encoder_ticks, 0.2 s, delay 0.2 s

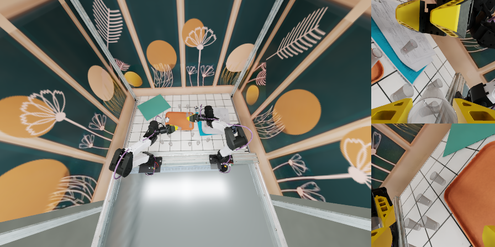R joints 22 91 47 20 -56 27, 326 -45 180, 21 95 -24, 63 -32 -71, 70. L joints -23 64 23 27 48 -40, 230 69 188, 29 -94 -17, -57 -31 76, 32. Camera -167 -11 946, 49 0 -87, -3 -100 -2
2296,3083,2582,2270,1414,2351,70,1783,2773,2306,2351,2598,1598,32

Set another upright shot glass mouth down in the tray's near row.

2382,3013,2366,2828,1549,2744,70,1781,2957,2294,2858,2566,1268,18
